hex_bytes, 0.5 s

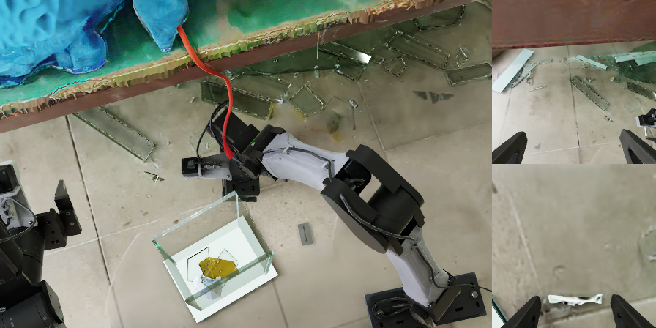R -35 1301 303, -32 95 -3, -4 1 100, 70. L -316 963 202, -15 57 81, 98 -1 20, 92. Camera 1321, 0 97 25, 100 0 0

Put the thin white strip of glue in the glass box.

7F67FD7FF8077FD8013D5800800800800800800000
